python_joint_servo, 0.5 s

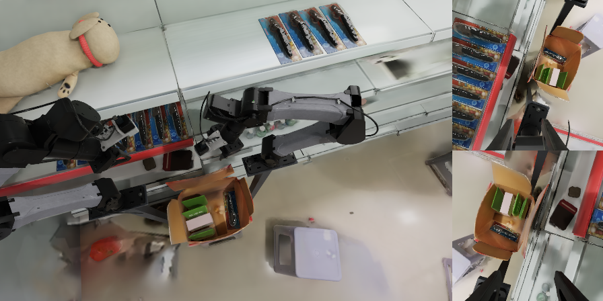R joints 67 52 48 -62 -13 -40, 39 -98 158, -7 43 -90, 94 33 9, 57. L joints -69 49 75 -90 1 1, 55 162 271, 15 -40 -90, -94 -34 0, 30. Camera -233 -52 816, 37 -10 -92, -27 -96 0
right.servo_j([1.169, 0.913, 0.838, -1.091, -0.223, -0.704])
right.gripper.move(0.057)
left.servo_j([-1.201, 0.855, 1.314, -1.574, 0.020, 0.026])
left.gripper.move(0.030)

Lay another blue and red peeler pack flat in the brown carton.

right.servo_j([0.753, 0.805, 1.261, -1.447, -0.246, -0.685])
